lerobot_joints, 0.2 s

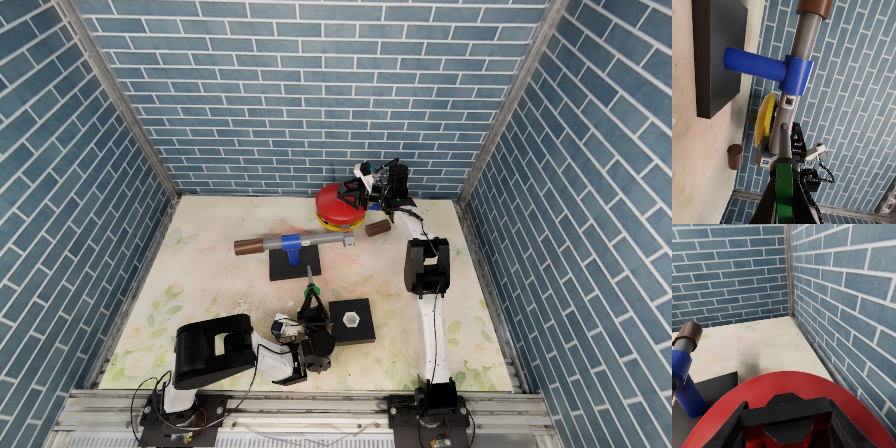R joints 5 148 126 7 -73 -12, 597 -94 194, 20 98 -8, 98 -21 -4, 54. L joints -74 117 45 65 -82 -111, 260 -6 129, 99 14 -2, -2 25 97, 9. Camera -108 -59 899, 63 -1 -78, 0 -100 2
{"right_j1.pos": 5.1, "right_j2.pos": 147.7, "right_j3.pos": 126.4, "right_j4.pos": 6.5, "right_j5.pos": -72.9, "right_j6.pos": -11.7, "right_grip.pos": 59, "left_j1.pos": -74.2, "left_j2.pos": 116.6, "left_j3.pos": 45.4, "left_j4.pos": 65.4, "left_j5.pos": -82.4, "left_j6.pos": -110.6, "left_grip.pos": 9}

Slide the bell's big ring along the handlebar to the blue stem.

{"right_j1.pos": 6.0, "right_j2.pos": 146.9, "right_j3.pos": 126.1, "right_j4.pos": 7.3, "right_j5.pos": -72.0, "right_j6.pos": -11.4, "right_grip.pos": 46, "left_j1.pos": -74.2, "left_j2.pos": 116.6, "left_j3.pos": 45.4, "left_j4.pos": 65.4, "left_j5.pos": -82.4, "left_j6.pos": -110.6, "left_grip.pos": 0}
